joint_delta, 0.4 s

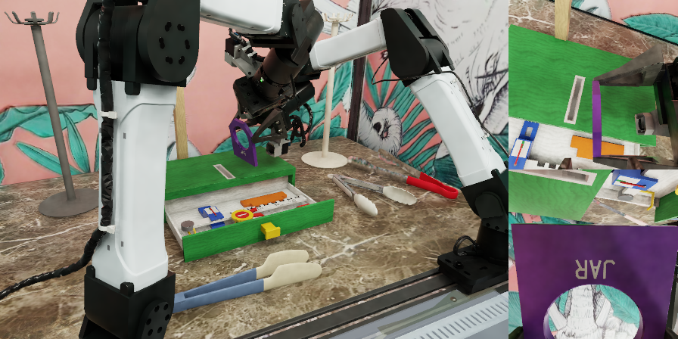R joints 19 128 109 -56 -65 102, 397 -5 176, -19 89 -41, -97 -24 -6, 80. L joints -56 102 93 -47 -42 -61, 341 7 239, 77 3 -63, 22 -95 23, 36. Camera -320 291 410, 84 -37 -38, -40 -91 0

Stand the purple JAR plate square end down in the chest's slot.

R500505508492502493458 L533525482565520535499
